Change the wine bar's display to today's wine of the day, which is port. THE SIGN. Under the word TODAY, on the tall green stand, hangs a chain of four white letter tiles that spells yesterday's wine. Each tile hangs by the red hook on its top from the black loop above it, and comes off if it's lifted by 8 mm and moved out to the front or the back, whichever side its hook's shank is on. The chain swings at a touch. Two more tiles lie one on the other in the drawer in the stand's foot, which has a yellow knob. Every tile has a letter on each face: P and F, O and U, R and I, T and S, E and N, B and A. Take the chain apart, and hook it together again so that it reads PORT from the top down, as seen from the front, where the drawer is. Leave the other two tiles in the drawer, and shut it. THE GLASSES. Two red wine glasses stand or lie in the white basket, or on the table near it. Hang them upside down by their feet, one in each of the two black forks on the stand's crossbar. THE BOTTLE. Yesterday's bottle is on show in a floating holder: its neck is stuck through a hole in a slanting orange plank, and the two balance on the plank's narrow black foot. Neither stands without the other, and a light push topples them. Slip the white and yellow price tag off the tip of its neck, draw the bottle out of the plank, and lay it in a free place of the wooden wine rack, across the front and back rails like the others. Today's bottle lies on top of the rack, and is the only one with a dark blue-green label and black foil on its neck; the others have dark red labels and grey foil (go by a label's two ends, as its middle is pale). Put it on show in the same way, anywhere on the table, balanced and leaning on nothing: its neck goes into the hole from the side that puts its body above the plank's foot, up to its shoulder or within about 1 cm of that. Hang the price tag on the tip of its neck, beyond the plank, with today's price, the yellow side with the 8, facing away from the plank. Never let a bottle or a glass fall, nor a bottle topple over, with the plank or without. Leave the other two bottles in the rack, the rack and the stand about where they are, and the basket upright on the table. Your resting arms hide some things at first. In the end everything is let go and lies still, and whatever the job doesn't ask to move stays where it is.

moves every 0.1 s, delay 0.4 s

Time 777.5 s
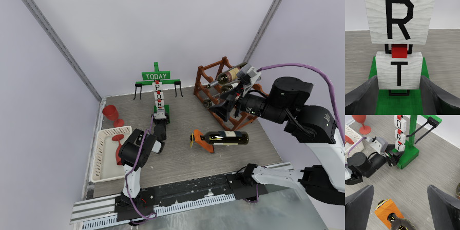C557 R541594326426527562564499577069 L482676371492491599600499508050

L499506497
L499503498
L500501500499499500490
hold
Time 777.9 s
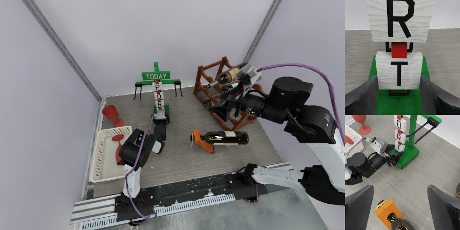C557 R541594326426527562564499577069 L481677371492492599600500508049

L500500500500499500504
hold
hold
L501499500500500500490
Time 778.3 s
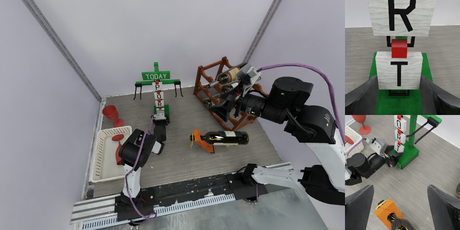C557 R541594326426527562564499577069 L481678370491493599600500509049

hold
L500499500500500500504
L500499500500500500524
L500499500500500500524
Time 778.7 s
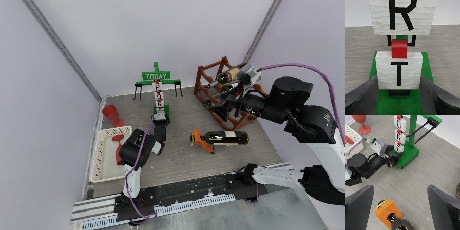C557 R541594326426527562564499577069 L481678370491493599600500509049

L500499500500500500519
hold
hold
hold
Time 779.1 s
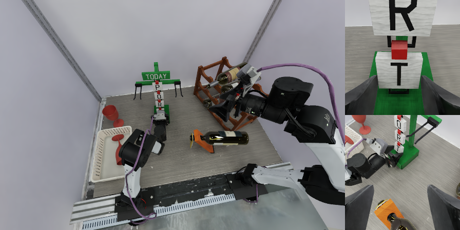C557 R541594326426527562564499577069 L481679370491493599600500509071

hold
L502498489
L503498478
L500497471499501500500
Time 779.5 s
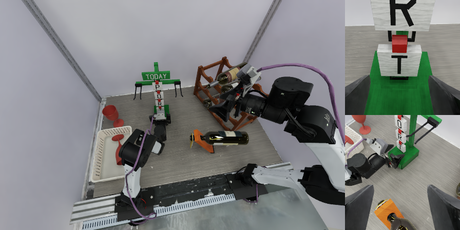C557 R541594326426527562564499577069 L481679370491494599600500509072

L495490471500500499500
L481485482499500499516
L470488490495500500516
L458496499488500502512
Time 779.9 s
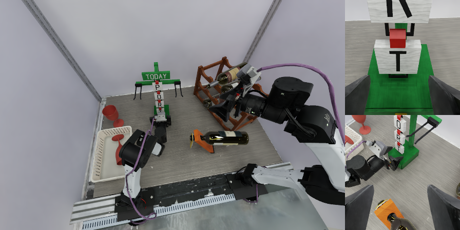C557 R541594326426527562564499577069 L483683365492498600600503508072

L452505504483501502500
L459511505482502502500
L463518504479504501500
L465520504477506501500
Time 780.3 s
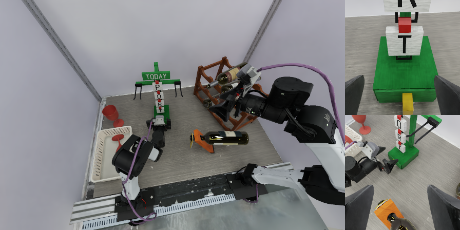C557 R541594326426527562564499577069 L476677360491500600600504509088

L468513506479506500500
L465506506480505498500
L465505505478505497500
L474506502481505497500
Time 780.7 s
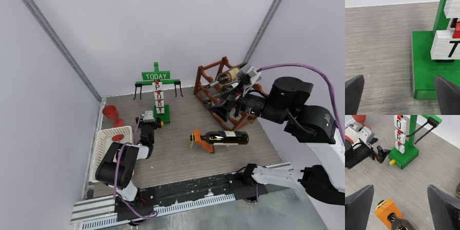C557 R541594326426527562564499577069 L461681360489518598599508510088

L471505495479503496500
L470504487477503495500
L466497480475502492500
L462489475475500491500
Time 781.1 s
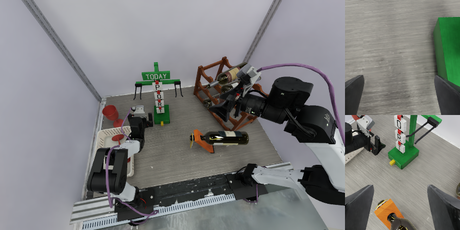C557 R541594326426527562564499577069 L448682362490536593599507509088

L476491477482501492500
L483493470481502491500
L486494465480501489500
L487492470483501490500
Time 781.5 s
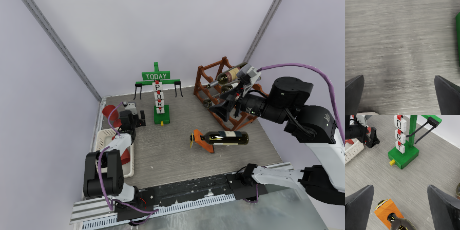C557 R541594326426527562564499577069 L437681359491555583599502510088

L483484468484499490500
L486484462484499489500
L489487465485500490500
L489487460485498489500
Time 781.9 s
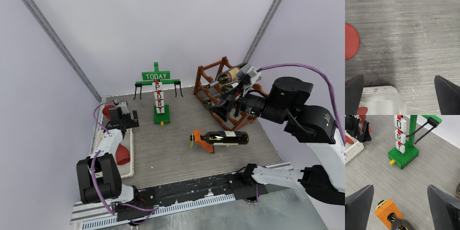C557 R541594326426527562564499577069 L431680351494570571599495512088

L491487457485498488500
L493488459486499488500
L493486456486498487500
L495486454486498487500
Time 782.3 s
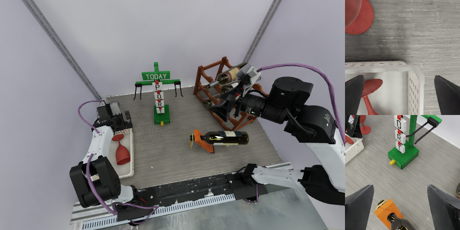C557 R541594326426527562564499577069 L426677342498580561598489518088

L497487456487498487500
L498488453487498486500
L499488451487498485500
L501489454488498486500
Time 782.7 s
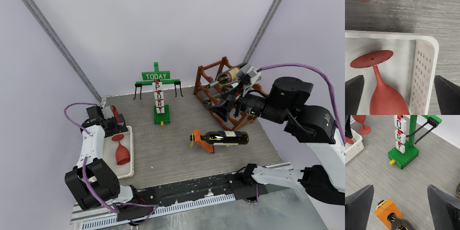C557 R541594326426527562564499577069 L422675330504587548595482525088

L502491453487497485500
L505493453487497485500
L506494463490498486500
L507498467491498487500
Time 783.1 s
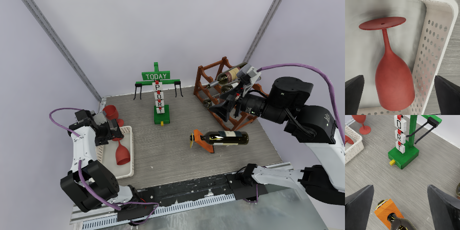C557 R541594326426527562564499577069 L419673317511592537591476533088

L509501472492498488500
L508502479494499489500
L509508485496499491500
L512512491497500491500
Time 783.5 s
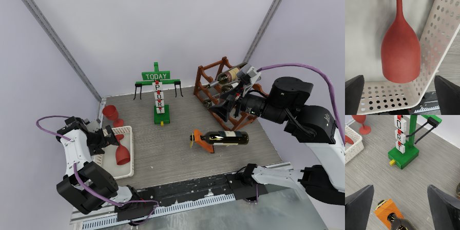C557 R541594326426527562564499577069 L419672305518595527587472540088

L513516494497500492500
L511515497499500493500
L509512500500500494500
L509511502500500495500
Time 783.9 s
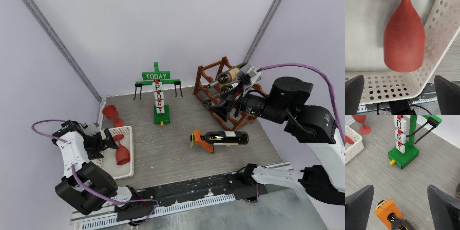C557 R541594326426527562564499577069 L419673301521595523586470542088

L509510502500500495500
L509511502500500495500
L510512502500500494500
L509510502500499494500
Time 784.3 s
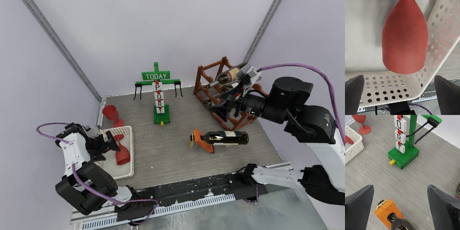C557 R541594326426527562564499577069 L420677300523595522585470543088

L509507501500499494500
L509505501500499494500
L509504500500499494500
L509504500499499494500
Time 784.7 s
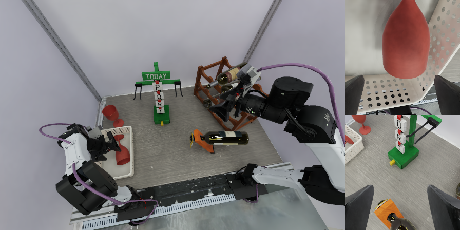C557 R541594326426527562564499577069 L421679300523595522586470542088

L509504500499499494500
L508503500499499495500
L507503499499499495500
L505503498499500497500
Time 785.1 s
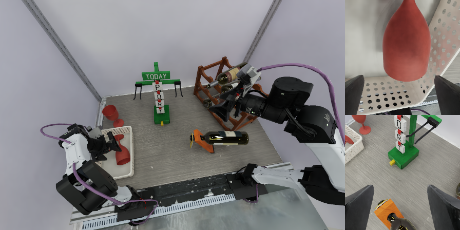C557 R541594326426527562564499577069 L421679300523595523585469542088

L503502498
L501501498
hold
hold
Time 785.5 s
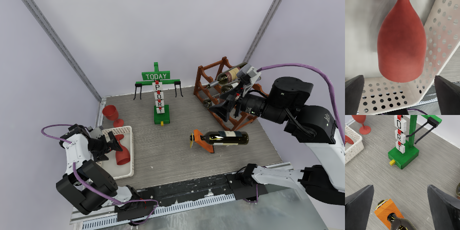C557 R541594326426527562564499577069 L422680301526594524584466543088

hold
L503508501
L506517502
L509526503
L507528506
L501521509502500502500
L498517511503500503500
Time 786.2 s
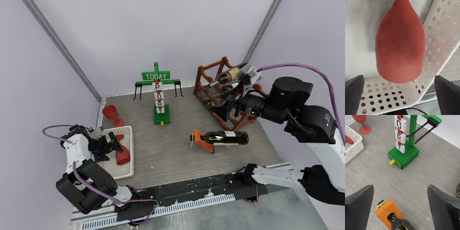C557 R541594326426527562564499577069 L424682300528594522583465543088

L498515511503500503500
L500515509503499503500
L500513508502499502500
L498510508503499502500
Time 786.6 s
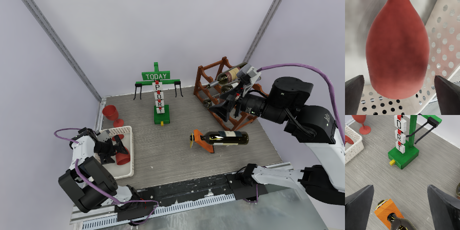C557 R541594326426527562564499577069 L428689300530593520583465543088

L497509508503500503500
L499510507503500502500
L500510507
L499508507
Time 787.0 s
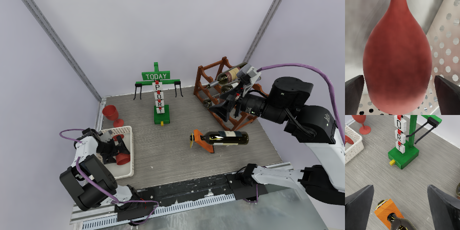C557 R541594326426527562564499577069 L429693301529593520583465543088

L498505506
L497503506502499502500
L497502505
L498501505
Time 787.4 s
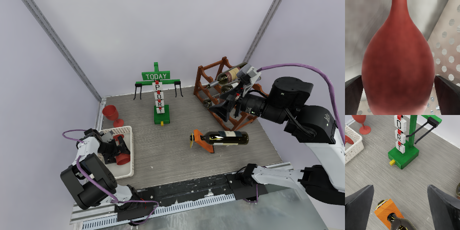C557 R541594326426527562564499577069 L429695301529593520584465542088

L498501504
L498501503
L498501502
L498500501
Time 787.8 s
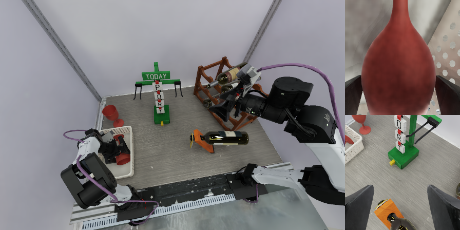C557 R541594326426527562564499577069 L429696302529593521584465542088

hold
hold
hold
L500500500500500500478
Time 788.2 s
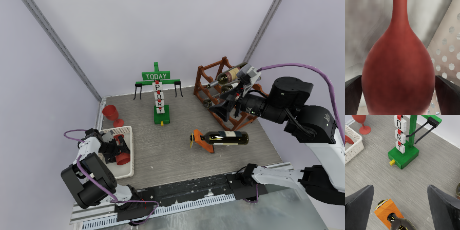C557 R541594326426527562564499577069 L429696303528593522584465542088

L500500499500500500478
L499500500500500500483
L499500500500500500487
L500500500500501500487
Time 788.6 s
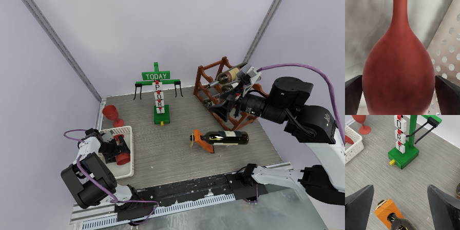C557 R541594326426527562564499577069 L429696303528593522584465542083

L500500500500501500487
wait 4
L500488499
L500476499
L500462500
L499449502
L499442501
L501439499
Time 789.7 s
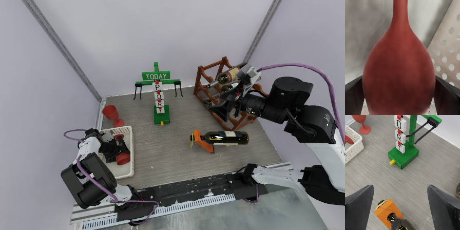C557 R541594326426527562564499577069 L429696302528593522584465542079

L504443496501501502490
L506448496
L511459503500503506490
L515467511500505510490
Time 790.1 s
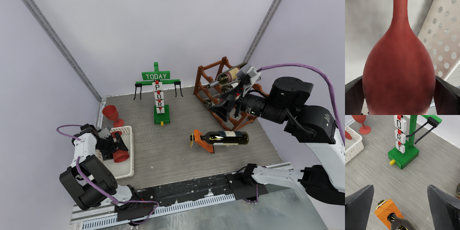C557 R541594326426527562564499577069 L428683305527593523584465542079

L522476521502507515490
L523481529504507518490
L517485529505504518490
L515488534509502518490
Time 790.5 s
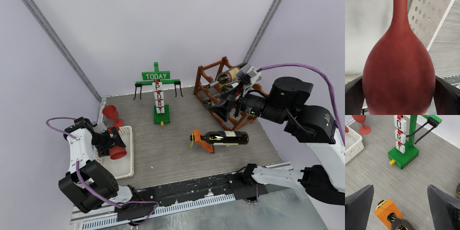C557 R541594326426527562564499577069 L430673306526594520586467539079

L514490538511500518490
L517493541513500518490
L521499541516500517490
L523505541518500515490
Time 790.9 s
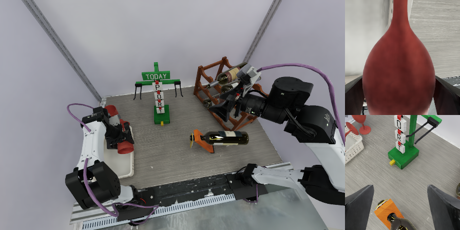C557 R541594326426527562564499577069 L440672313517597516594479527079

L518509536518498512490
L517511531521498511490
L518508532527499510490
L519501531532501509490
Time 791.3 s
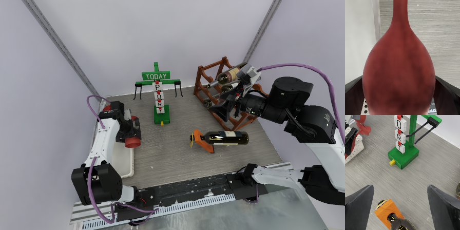C557 R541594326426527562564499577069 L449673322505597523598490519079

L520491533536503507490
L519478537539504505490
L518471539540505503490
L520464540539506502490
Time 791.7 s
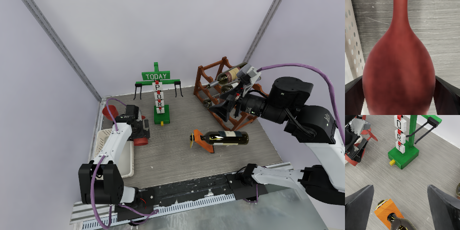C557 R541594326426527562564499577069 L457683325499594533599497513079

L521459539538508501490
L522453539538510500490
L523449537538511499490
L526445535537511497490
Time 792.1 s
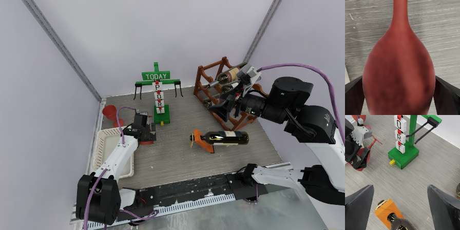C557 R541594326426527562564499577069 L464683329500583556600498503079

L530441534537513496490
L536437533536514494490
L540435531536514492490
L545432527536515490490
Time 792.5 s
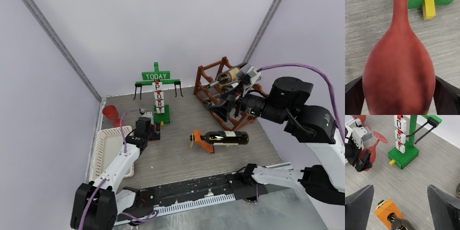C557 R541594326426527562564499577069 L471678335507567574600499492079

L548430523536515489490
L551431516535514488490
L553431510535514487490
L551438503533512487490
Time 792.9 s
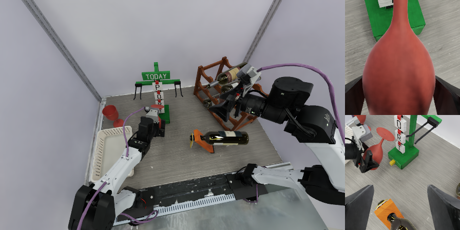C557 R541594326426527562564499577069 L481668342521548585597498477079

L547444498531511487490
L535452498526507489490
L529455497525506489490
L526456496524504489490
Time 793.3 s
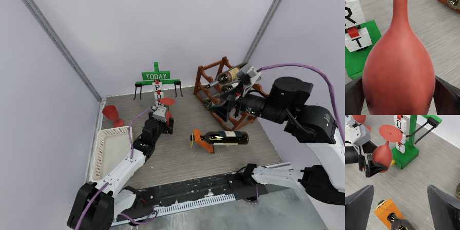C557 R541594326426527562564499577069 L497657344538524589592497461079

L520465500521503490490
L515472504519502491490
L504479513515499492490
L498482516513498493490
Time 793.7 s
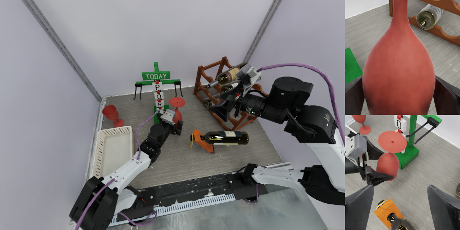C557 R541594326426527562564499577069 L509651342548508587587498452079

L496483516512498493490
L494480515511498494490
L494478512511498494490
L495477511511498494490
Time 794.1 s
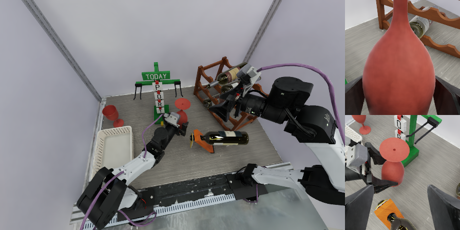C557 R541594326426527562564499577069 L515653344552501585585499448079

L495476511511499494490
L495478511510499494490
L495479512510498495490
L496476510510498494490
